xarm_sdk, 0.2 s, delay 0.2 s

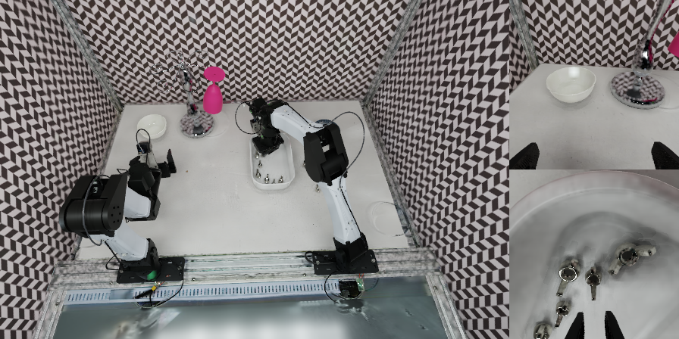R 418 -79 47, 7 5 -100, 44 -90 -1, 19. L 372 317 122, 98 6 -19, 7 -100 3, 91. Camera -184 -2 891, 53 -3 -85, -4 -100 1
right.set_servo_cartesian([418.1, -79.1, 47.0, -179.4, -4.7, 26.0])
right.set_gripper_position(175)
left.set_servo_cartesian([371.7, 317.2, 122.4, 171.0, -78.7, 12.9])
left.set_gripper_position(850)

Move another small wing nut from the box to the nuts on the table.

right.set_servo_cartesian([420.1, -78.4, 46.6, -179.8, -5.2, 26.2])
right.set_gripper_position(179)
left.set_servo_cartesian([371.8, 317.3, 122.6, 171.2, -78.8, 12.7])
